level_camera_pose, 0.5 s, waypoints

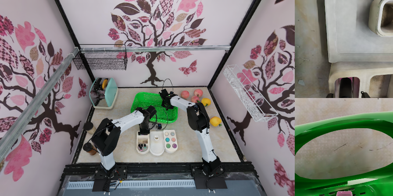R 177 862 635, 17 88 45, 93 0 -36, 17. L -21 820 369, 6 100 1, 2 0 -100, 30. Camera 887, -1 76 64, 100 1 0
R544715409517588545593500464017 L495705342506600501502500400030

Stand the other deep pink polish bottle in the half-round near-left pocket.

R539705402508592538593507464002 L492694345495596529469526409030
